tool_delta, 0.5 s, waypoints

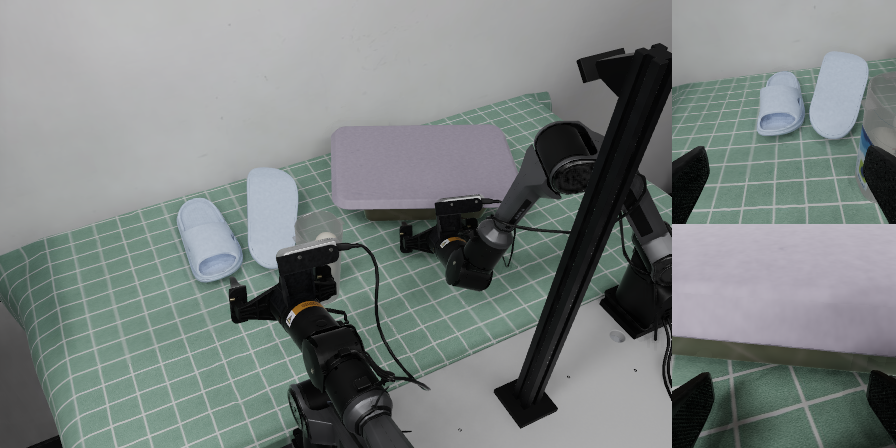R 184 848 885, -14 39 91, 99 -1 15, 100. L -102 690 611, -44 32 84, 90 13 42, 100. Camera 872, 0 69 72, 100 0 0

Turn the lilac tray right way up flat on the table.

R513532533509500498500 L571540537482514533491
